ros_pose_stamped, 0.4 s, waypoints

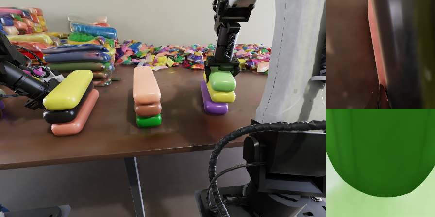R 405 -303 74, 21 -6 -98, -23 -97 1, 70. L 356 249 26, 35 -46 -82, -8 -88 46, 1. Camera -103 -40 265, 86 -8 -51, -10 -99 -1
right_pose: {position: {x: 0.4052, y: -0.3028, z: 0.0738}, orientation: {x: 0.987, y: -0.115, z: 0.109, w: 0.020}}
right_gripper: {position: 0.0696}
left_pose: {position: {x: 0.3556, y: 0.2494, z: 0.0258}, orientation: {x: 0.953, y: 0.002, z: 0.181, w: 0.243}}
left_gripper: {position: 0.0010}

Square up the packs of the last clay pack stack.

right_pose: {position: {x: 0.3953, y: -0.2913, z: 0.0738}, orientation: {x: 0.985, y: -0.141, z: 0.098, w: 0.017}}
right_gripper: {position: 0.0633}
left_gripper: {position: 0.0019}
